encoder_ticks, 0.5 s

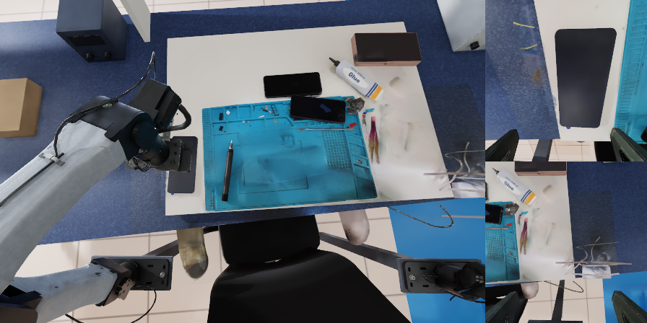R joints -13 78 97 -83 -7 -12, 280 -443 297, 45 2 -89, 1 -100 -1, 92. L joints -22 98 72 -66 -4 -20, 278 301 85, 0 8 -100, -3 -100 -8, 92. Camera 162 109 619, 21 1 -98, 1 -100 0
1903,2934,3155,1100,1971,1913,92,1797,3160,2866,1299,2000,1815,92

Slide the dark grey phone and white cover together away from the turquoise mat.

1903,2934,3155,1100,1971,1913,92,1783,3196,2810,1382,2009,1796,92
